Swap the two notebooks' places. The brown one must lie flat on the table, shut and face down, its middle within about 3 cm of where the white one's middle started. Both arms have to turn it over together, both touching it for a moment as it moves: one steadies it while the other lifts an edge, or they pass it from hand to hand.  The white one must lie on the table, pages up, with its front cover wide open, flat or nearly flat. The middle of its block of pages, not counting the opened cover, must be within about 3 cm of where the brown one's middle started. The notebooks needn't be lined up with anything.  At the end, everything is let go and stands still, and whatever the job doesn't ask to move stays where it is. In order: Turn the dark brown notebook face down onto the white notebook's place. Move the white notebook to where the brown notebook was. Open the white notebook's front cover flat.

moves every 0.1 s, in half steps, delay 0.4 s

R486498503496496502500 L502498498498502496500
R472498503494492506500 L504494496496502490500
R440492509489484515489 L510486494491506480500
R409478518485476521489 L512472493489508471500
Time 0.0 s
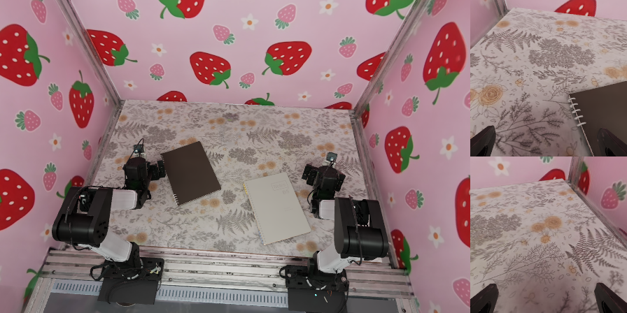C558 R583727378531545584594498466096 L410728385485550585599502516096

R375470526479468529484 L514462493484510459500
R355476523472462535489 L521462489480514451500
R344490512464460540484 L527470481473518445500
R342498504458458540489 L535476472469520443500
R342504500456458540485 L539478470467520442500
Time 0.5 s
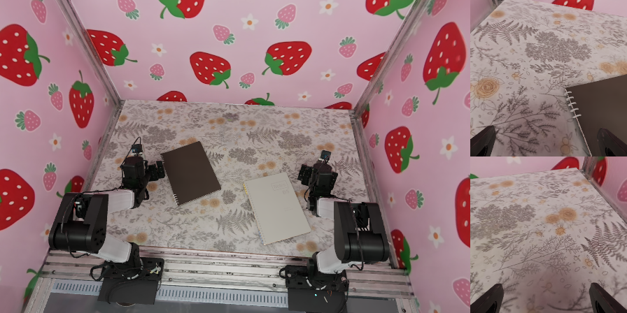C558 R574727379522552582596501474083 L411727383491556583599494514096

R340510500452458540490 L541474468469522439500
R338520496452456540489 L541474468469520439500
R338518494452456540494 L541476468471520437500
R338522494454456540500 L543484468471522437500
R336524494454456542500 L541492468469522437500
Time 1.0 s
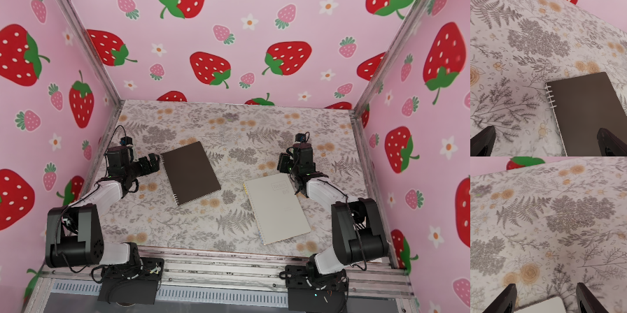C558 R541721386484568572597522501055 L413720381519566573592463510096

R336524494456454542500 L541494468469522437500
R336524494456454542500 L539488470473522437500
R336520494458454542500 L539484470475522437500
R335516492458454542500 L537482470475522437500
R351514487460456540500 L535480472479520443500
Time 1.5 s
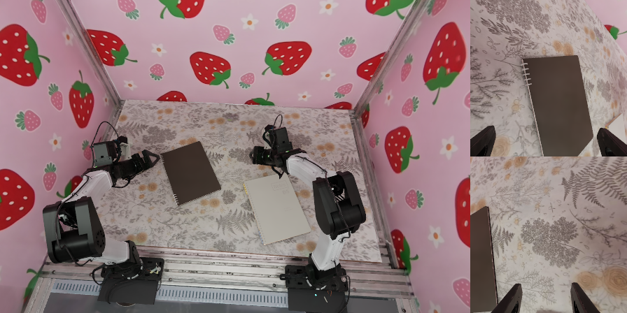C558 R511726389451575544587547517049 L417719377548566557575435512096

R367510482462460536500 L533478474481518447500
R403506479467468528500 L527476477488514457500
R429502477471474521500 L521476483492512464500
R461498474479482515500 L514476489497508474500
R479498477485490511500 L508478496499504482500
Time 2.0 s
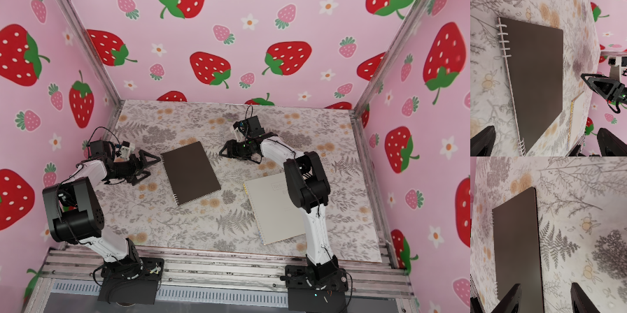C558 R483730393429568516570567525049 L421719374571556543554418519096

R489500477488492507500 L506482498501502488500
R489500483490494504500 L504484498502502490500
R491502484492494504500 L502484498502502492500
R491500486492494504500 L502484498502502492500
R491500486494494504500 L502484500502502492500
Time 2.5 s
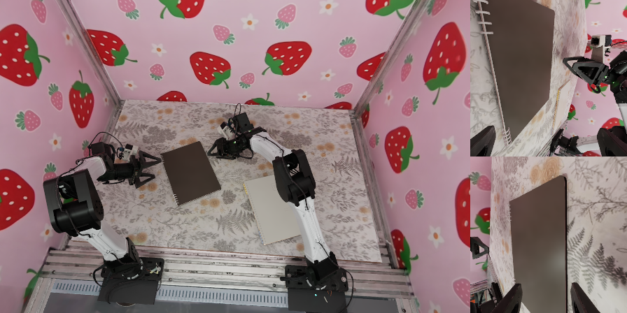C558 R473731393421562501560576524049 L424718371580547536542412521096

R491500486494496504500 L500484500502502492500
R489500488494496504500 L500484502502500492500
R491500488494496504500 L500486502502500492500
R491500488494496504500 L500486502502500492500
R489500488494494504500 L500486502502500492500
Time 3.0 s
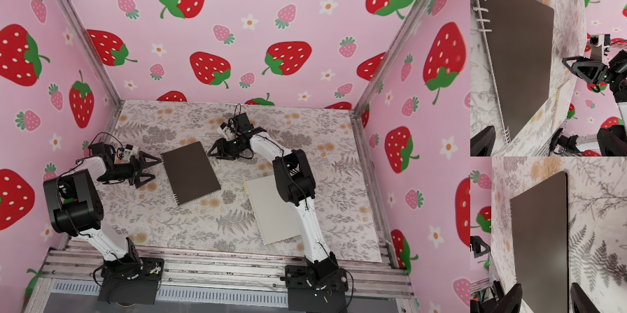C558 R473731392421561500560577524049 L424718371581547536542412521096

R489500488496494504500 L500486502502500492500
R491500488496494504500 L500486502502500492500
R491500488496496504500 L502486502502500492500
R491500488496496504500 L502488502502500492500
R491500488496494504500 L502492500
R489500488496494504500 L500494500
R489500488496496504500 L500494500
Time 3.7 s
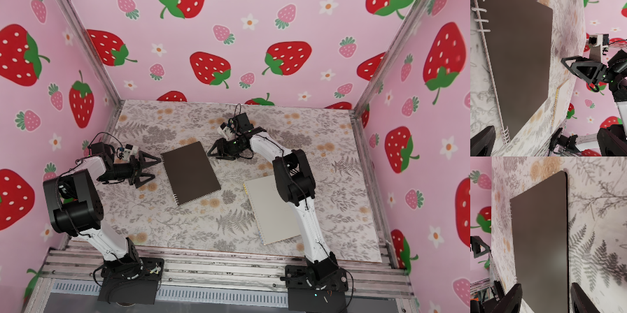C558 R473731392421561500560577523049 L424718371581546536541411521096

R489500488496494504500 L500496500
R491500488496494504500 L500496500
R491500488496494504500
R489500488496494504500
R491500488496494504500
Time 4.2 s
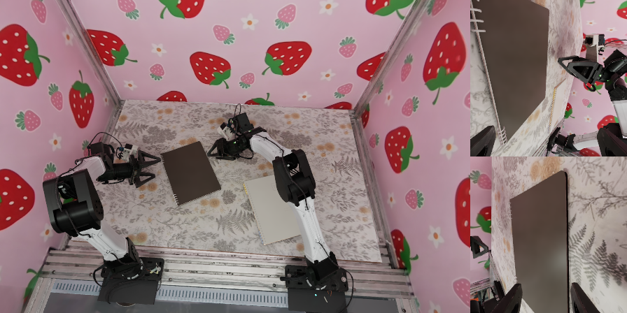C558 R473731392421561500560577523049 L424717371582544536540410520096

R492500490496496504500
R487508489496494504500
R485518487496494504500
R483534485496492504500
R479550481496490504500
R483562479494490502500
R485564481494492502500
R489550485496492504500
R489538488498494504500
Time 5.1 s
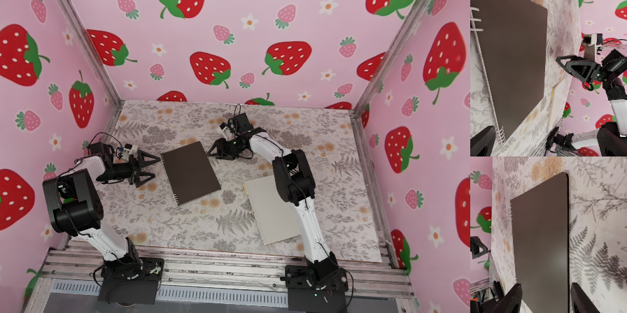C558 R473732392421561500559577524049 L424716371583543536538410520096

R491534486498494504500
R493534484496494502500
R495534482494494500500
R497534482492494498500
R497534482492496498500
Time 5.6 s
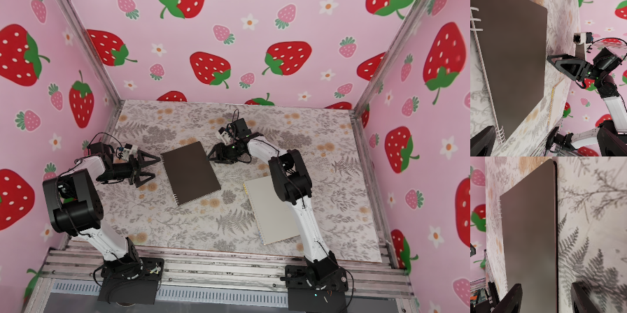C558 R471738392420560499558578525049 L424716371583543536538410520096

R497534482492496498500
R497534482492496498500
R497534482492496498500
R497534482492496498500
R499534482492496496500
R501534482492496496500
R503534484492498494500
R503534484492498494500
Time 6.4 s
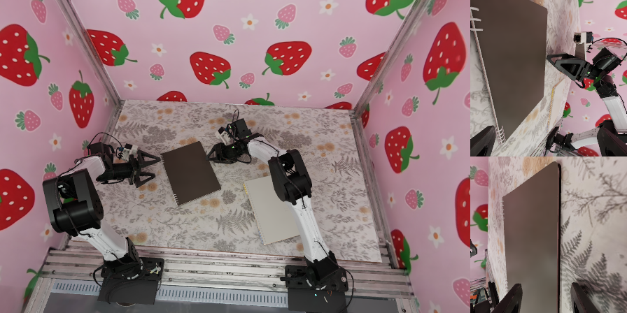C558 R470738392419558499556579526049 L424716371583543536538410520096

R503534484492498494500
R499532482492498492500
R495532480492498492500
R487528475492498492500
R479526471492498492500
R472522469492498492500
R473520471492500492500
R479514477492502492500
R483510481492502492500
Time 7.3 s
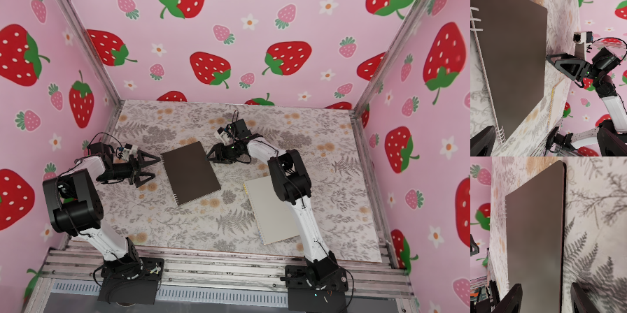C558 R469738391418557498555579527049 L424716371583543536538410520096

R483504481492502492500
R481498479494502494500
R477494477494500494500
R477488477496500494500
R475480477496500494500
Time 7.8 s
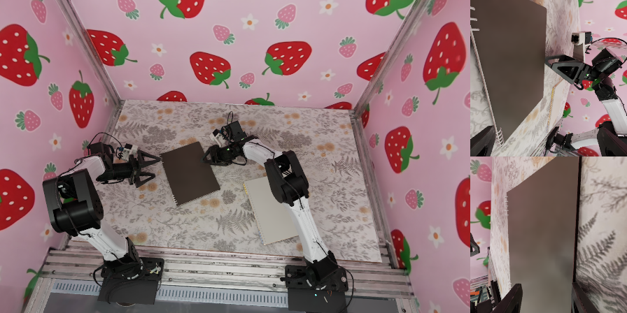C558 R465738389418558497555579526049 L424716371583543536538410520096

R475472477496500494500
R473462477
R473450479
R473438483498500502500
R471426487498500506500
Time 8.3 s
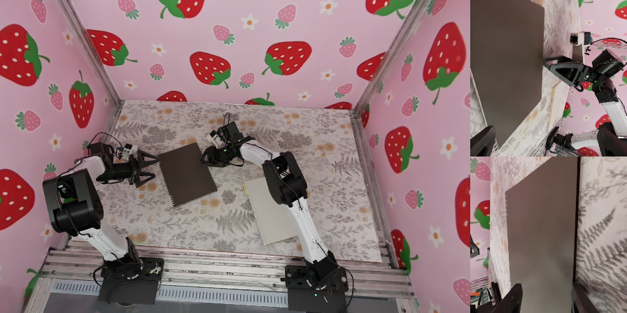C558 R463738387419559496556579525049 L424716371583543536538410520096

R470410491497502518500
R464394494495502528500
R464386496496500534500
R466382494498498536500
R472394495501496530500
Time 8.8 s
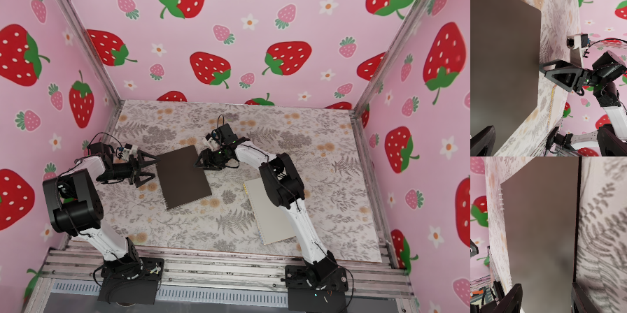C558 R459738383421561493559578521049 L424716371583543536538410520096

R478404497505496524500
R482414499509496518500
R486420499509496516500
R486422499511496514500
R488424499511496514500
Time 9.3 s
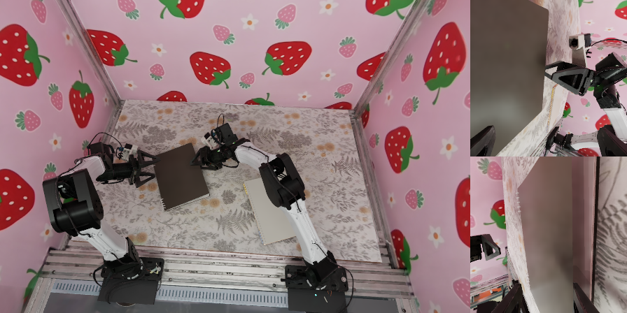C558 R456733382415553491551585513049 L424716371583543536538410520096

R488424499511496514500
R488424499511496514500
R488424499511496514500
R488424499511496514500
R490424498511496514500
R490432498511496512500
R494452500508498508500
R498478502
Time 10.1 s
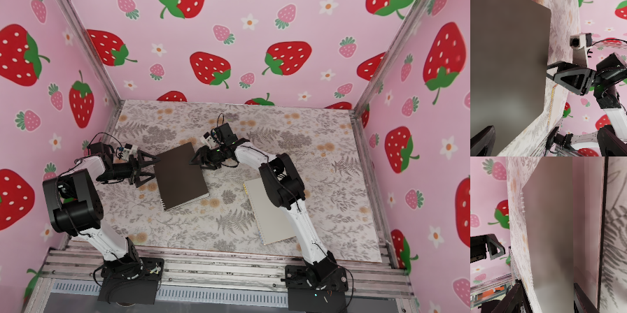C558 R455732382414551491550586513049 L424716371583543536538410520096

R500490502
R500490504
R500490504
R500490504
R500490504
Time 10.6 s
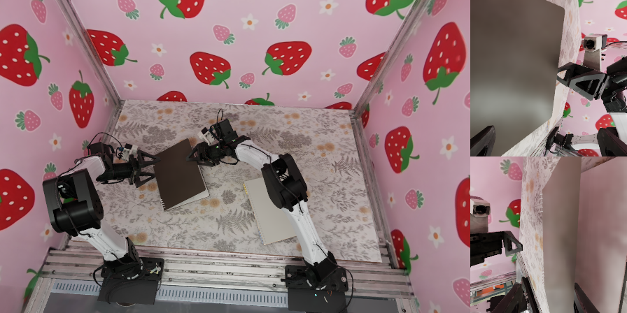C558 R453724382412547491545587517049 L424716371583543536538410520096

R500490504
R500490504
R500490502
R500490502
R500490502
R500490502
R496492500500502504491
R490494498498504506491
R482498491496506510476
R473502485495508514480
R475500487498508508478
R480494495504508504487
R492488506508506498486
R503492514510506492493 L500502500
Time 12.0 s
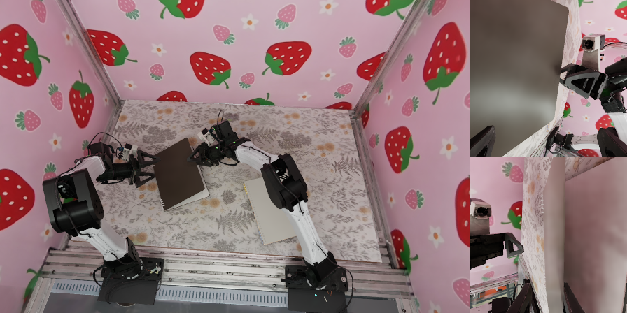C558 R452725381411545492544589515026 L424716371583543536538410520096

R509494514506506494500 L492510498500502500500
R509492514502506496500 L484518497500504500500
R511478515498508504500 L476528493498506500500
R515464515495508512499 L473532485498508500500
R517452515491506520499 L475532481500510500500
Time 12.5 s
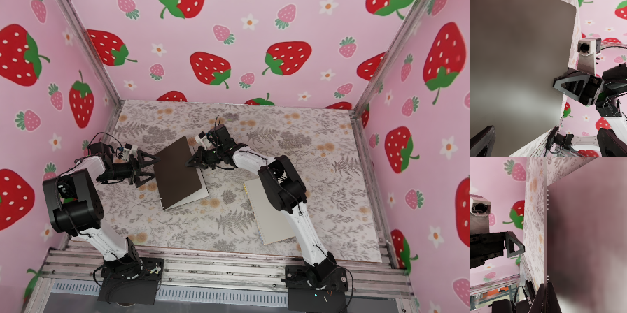C558 R449725379410543493542589515003 L424717371583543536539410520096

R519438515489504529499 L475532479500510500500
R519434517489502531499 L483530481500510500500
R517434517491502528499 L491530482498510500500
R511444514495500522499 L517522489498510500500
R506454510499500516499 L538518498498508500500
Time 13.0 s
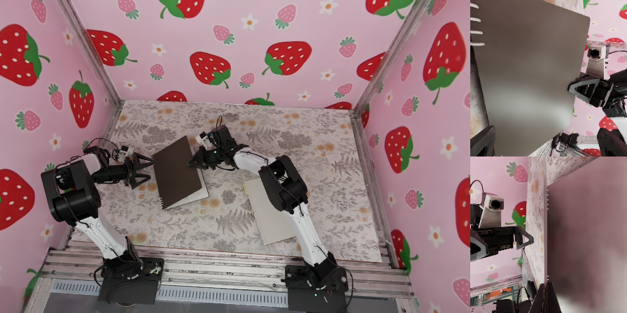C558 R450724379409541494540591512003 L418723372583544535539410519096

R504460506501500512499 L554510507
R506466504502498510499 L567508509
R506470504502498508499 L563496513
R506470504502498508499 L555484517
R506472504502498508499 L541482518500496500485
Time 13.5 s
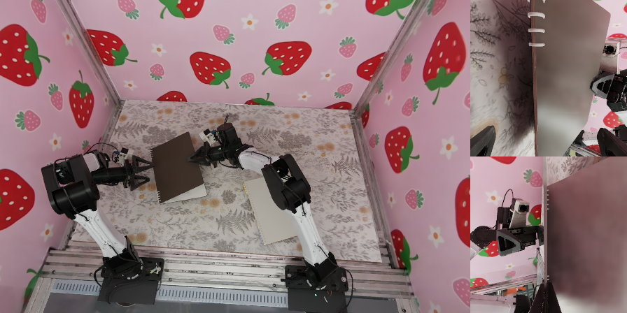C558 R452719381405531494530595506003 L417727372584543532540410516096

R506472504502498508499 L531486513500496500486
R506472504502498508499 L518492505498496500472
R506472504502498508499 L512496497498496500479
R506476504502500506514 L510498494498498500469
R502484502504500502507 L510496492500500500479
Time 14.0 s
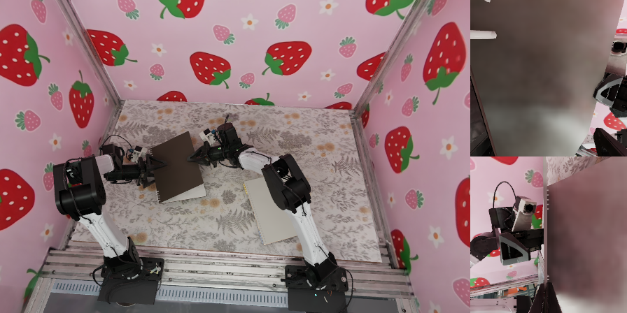C558 R452719381405530494529595506003 L428728375585544530540410517086

R500496504506502494518 L510494492500502500475
R500512506507504488512 L510494492500502500484
R500528508509506480522 L512494491500502500480
R501536514513510475514 L512492491500502498488
R505552516515508471509 L512490491500502498486
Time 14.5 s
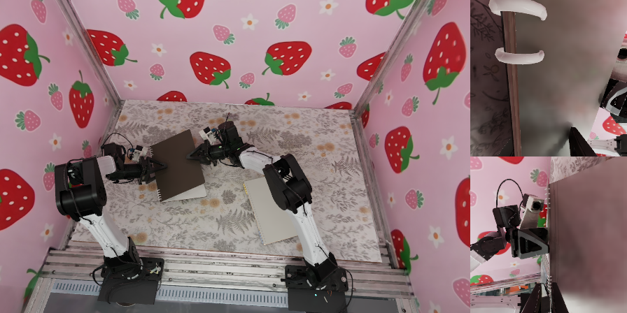C558 R452716381404527493527596507013 L428728376584544532540410519038

R511572514515508469500 L514490491500502496491
R519580513514504467500 L514488491502502496488
R525588515514504465500 L514488491500502496489
R537584520512502465500 L514488489500502496489
R547580526510502467500 L514488489
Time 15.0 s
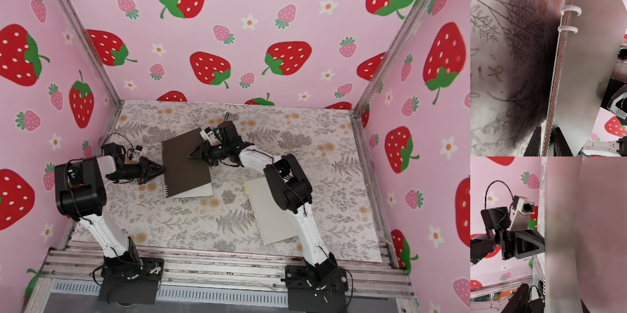C558 R454719381407536496535593510038 L428729376583545532541411519012

R547574524509502470500 L514488489
R547570526505504474500 L514488489
R537562522503504478500 L514488489
R525554519501504484500 L512490489
R515548515501502486500 L510492492
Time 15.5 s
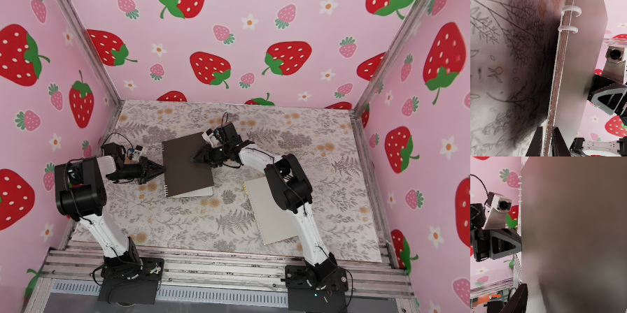C558 R458726382413550499549586518038 L428729376583545532541411519010

R513546513501504488500 L508494496
R511544515501504488500 L506496496
R511546514502504490500 L506496496
R511544514502504490500 L506496496
R511544514502504490500 L506496496
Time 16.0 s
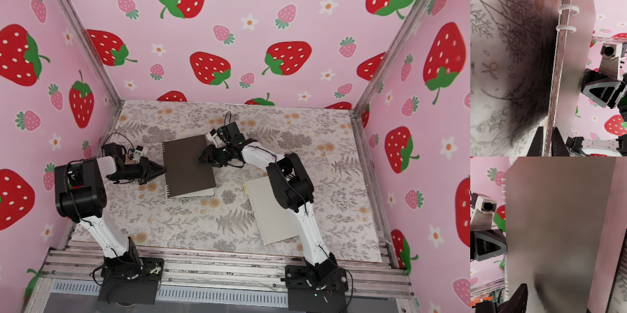C558 R461728383416554499553583519038 L429728375583545532541411519009

R511544514500504490500 L506496496
R511544514500504490500 L504496496
R511544514500504490500 L504496496
R511544514500504490500 L504496496
R511544514500504490500 L504496496
R509538512500502492500 L504496496
R508526510500502494500 L504496498
R504512506 L502498498
R502502504
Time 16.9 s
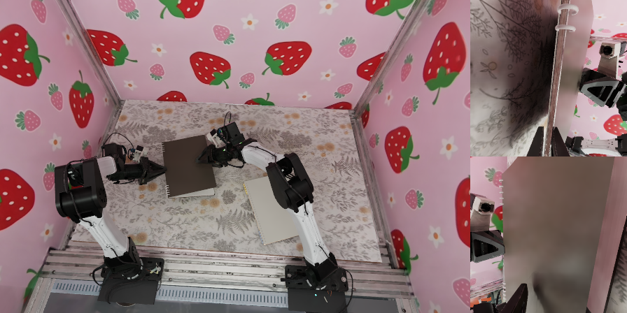C558 R462730384416555500554582519038 L429728375584545532541411519008

hold
hold
L502498500500502498509
L502496500
L506494502500502498514
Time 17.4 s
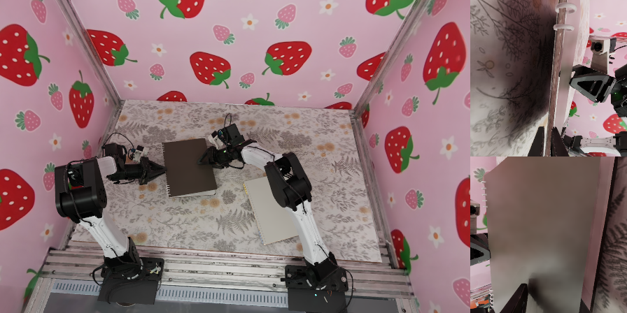C558 R463734385418557500556581518038 L430727375584544531540410519007

L506494504500502500510
L510496508502504500508
R500504498 L515496513504506498500
R500504496 L517498517504508496500
R498504494 L519500521506512494500
R498502494 L519504523506512494500
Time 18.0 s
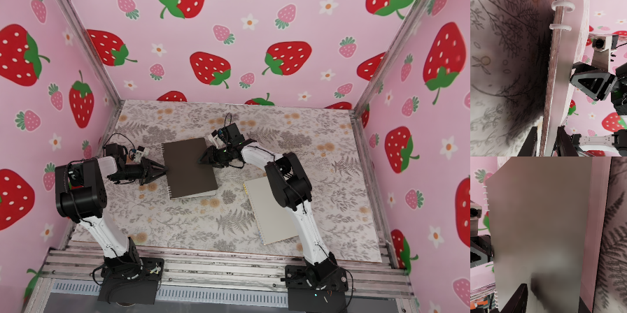C558 R463733385418557501556581518038 L431727374585544530540410519019

R496502492 L519508521506512494500
R496502492 L513506515506510496487
R494502490 L507506514506506496487
R491502486 L505504514506504496485
R491502484 L503502512506504496491
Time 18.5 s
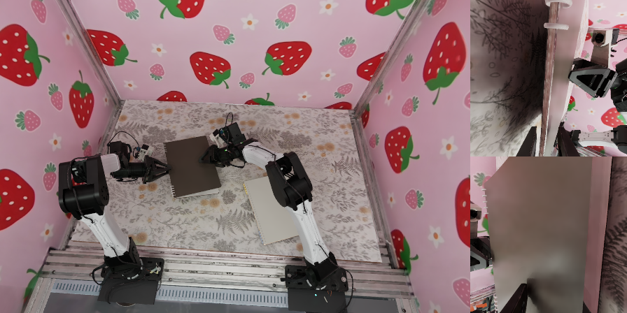C558 R464733387418558503557580518039 L434727375587542526539410517021

R501504486498500500500 L503504512504504496492
R513504485500504500500 L503504512502502496493
R525504485498508500500 L503502512502502496493
R539502484498512498500 L502502510
R537496484498510498500 L501500512
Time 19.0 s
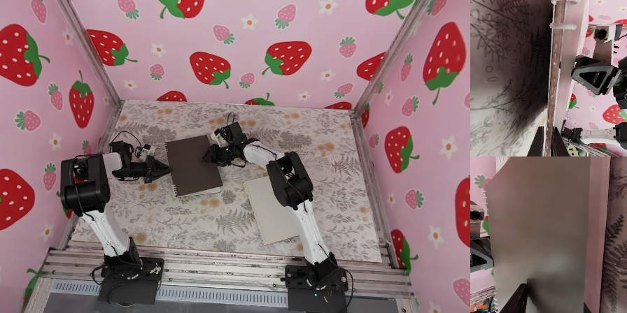C558 R465733387418558503557580517039 L435728376588542524539409515008

R535496488500510496500 L497500514
R528496493500508496500 L491500516
R524496495498508494500 L489502517
R520490497500506496500 L487502519
R512482495 L487502519
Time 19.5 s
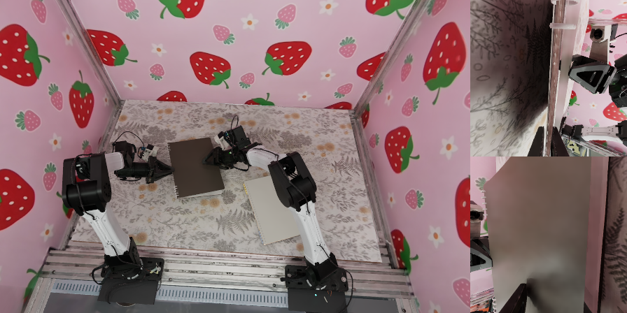C558 R468735385417556506556581516040 L437729375589541521539409513008

R510482494 L487502517
R510480494 L487502517
R510480494 L489502517
R508480492 L487502517
R508480492 L489502517
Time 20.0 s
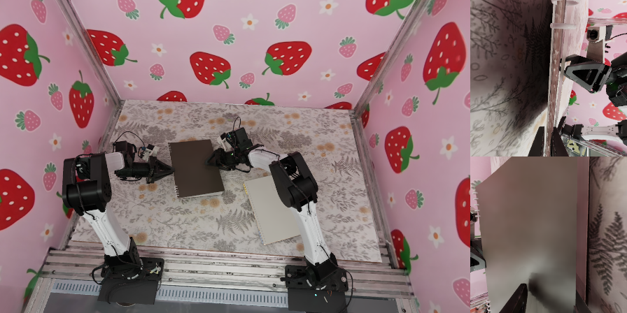C558 R470737386419558508558580514039 L437728375589541521539409513007

R510480494 L489502517
R508480492 L487502517
R508480492 L487504517
R508480492 L489504517
R508480492 L489504517
R508480492 L487504517
R506480494 L487504517
R502480496 L487504517
R498482498 L487506519
R498484498 L487506519
R498484498 L489506517
R498484498 L489506517
R496484496 L489506517
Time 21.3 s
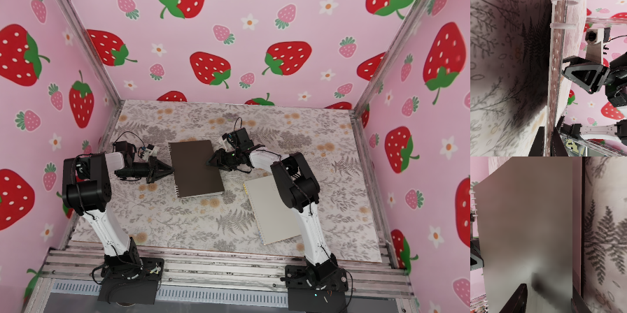C558 R471736385420559509560579513039 L437728375589540521537408513007

R496486496 L489506517
R496488498 L489506517
R496490498 L489508517
R494490496 L489508515
R494490494 L490508510
R492490494 L492508508
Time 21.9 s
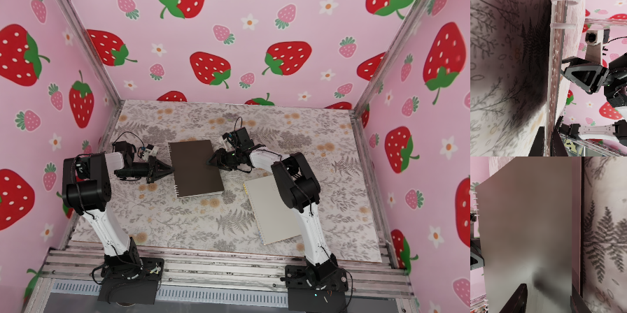C558 R472736385420559509560579513039 L437728375590539521536408514007

R492490494 L492508508
R504490498 L492508508
R514490501 L494508508
R536492504 L494508506
R553492509500494502500 L496508504
R549490510500494502500 L496506502
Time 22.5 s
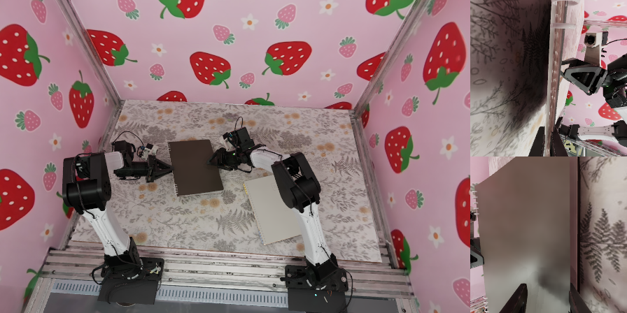C558 R472736386420559510560579513039 L436728376590538522536408514006

R540492506500494500500 L498506500
R510494494500492500500 L498506500
R483490487500492500500 L498506500
R453490480500494502500 L500502500496500504495
R431490479 L504496500496500508495
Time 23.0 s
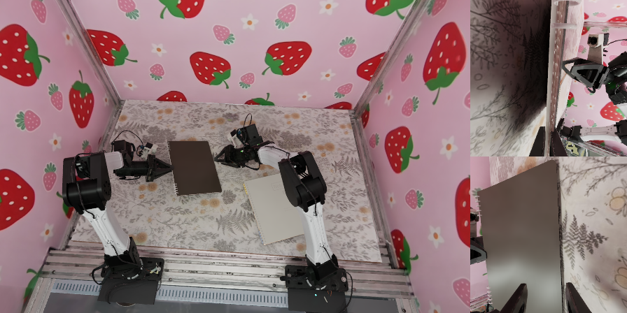C558 R482734389420559511560579512039 L436728377589539523537408512006

R413496476 L512484501495498514495
R407502484504498500500 L520470499493498520495
R428512497 L526456501490498533495
R446524507504504496500 L532446502488498539495
R475538511500506496500 L538440504486498547495
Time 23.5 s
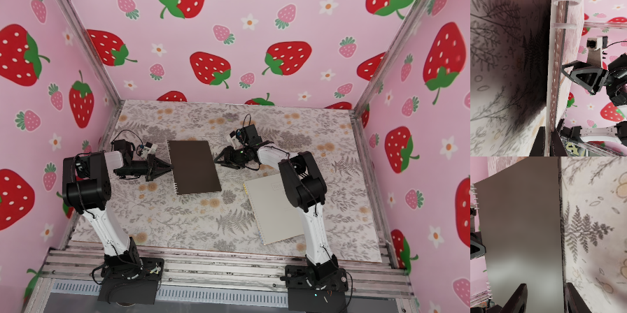C558 R476734384420559506560579513039 L436727378589539524537408513006

R493546512498506494500 L542438504484498551495
R505546512498504494500 L546440504483496555508
R511544512498504496500 L546444504481496559500
R517544511 L546454500481494559514
R522546507496500494500 L548464498481496559506
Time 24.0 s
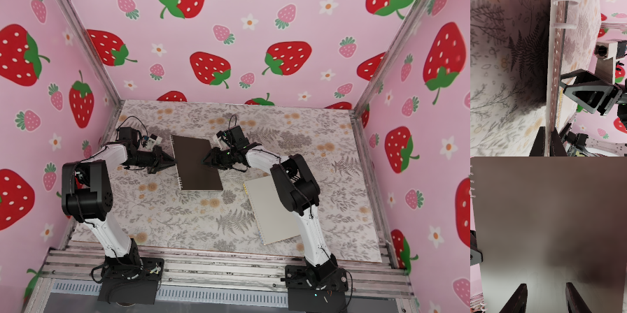C558 R467730383419558508559579516039 L442719380579557521555418517006

R524548501494500494500 L538494494478494551506
R522550495494498492500 L530516491478492545500
R515548489492496492500 L517530487482492537500
R509542488494496494500 L511536485483494529500
R505542486494496494500 L505534488487496523500
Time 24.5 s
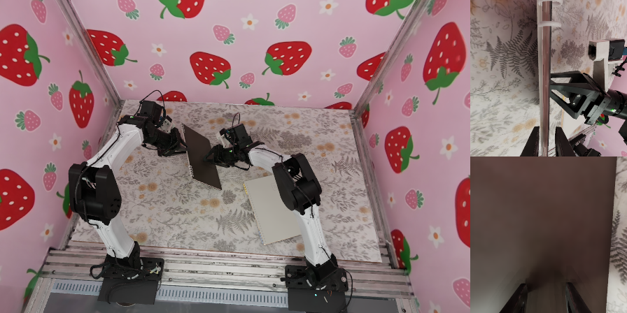C558 R471730387419557512559579516039 L455705385555582516579443520014

R501540486494496496500 L506528490491498516500
R501536486494496496500 L504520492495498512500
R499534488494496496500 L502514492496500510500
R499534488494496496500 L502510494498500510500
R499534488494496496500 L502510494498500510500
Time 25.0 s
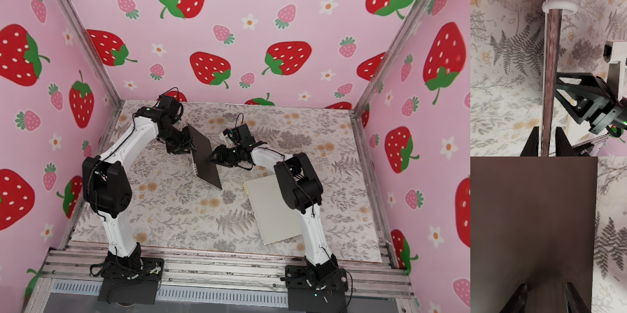C558 R472731387420559511560579516039 L459709385543590511586456526016

R499534488494496496500 L502510494498500508500
R499534488494496496500 L502510494498502508500
R499534488494496496500 L502510494498502508500
R499534488492496496500 L502510494498502508500
R499534488492496496500 L502510494498502508500
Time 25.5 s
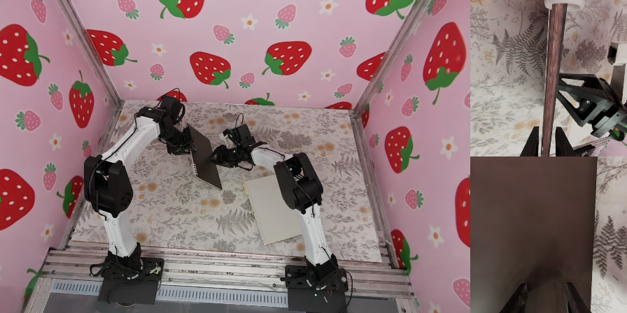C558 R472732387420559511560578516039 L459709385542590511586457527016

R499534488492498496500 L504510494498502508500
R500532490494498498500 L504510494498502508500
R498532490494498498500 L504510494498502508500
R498532490494496498500 L504510494498502508500
R498532490494498498500 L504510494498502508500
R498532490494496498500 L502508494498502506500
R498532490494496498500 L502506496
R498532490494496498500 L500504496
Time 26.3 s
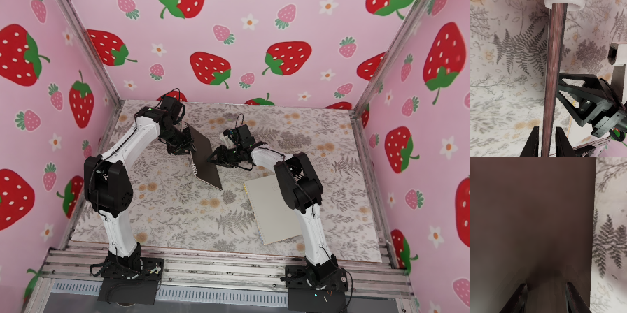C558 R473732386420559511560578516039 L459709385542590511586457527016

R498532490494496498500
R498532490494498498500
R498530490494498498500
R498530490494498498500
R498530492494498498500
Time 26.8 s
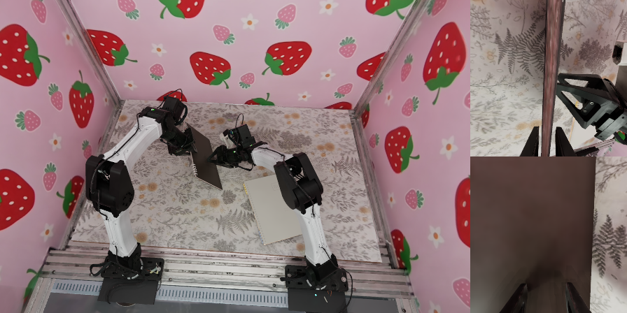C558 R473732386420559511560578516039 L459710384539592510588460527016

R498530492494498498500
R500530492494498498500
R498530492494498498500
R496530490494498498500
R494530490494498498500
R489530488494498498500 L500502498500500500490
R486530491494498496500 L500502498500500500490
R481530489494498496500 L504500500500500500489
R477530487494498496500 L504498500498500502492
R475532485494498496500 L508494500496498510494
R475532485494498496500 L512490501493498516494
R477532485494498496500 L514482503493496520495
R481532485494498496500 L516474501493494522495
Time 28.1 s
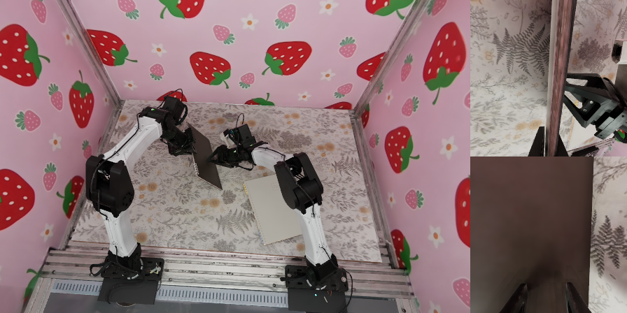C558 R473732387420559511560579516039 L460709384540591510587458526006

R497520488494498496500 L506462498495488514495
R514508491492498496500 L496450494496482506495
R544490492494498496500 L472442493500480498495
R572468495496498496500 L454440498504480494495
R605456481 L432442497508482494495
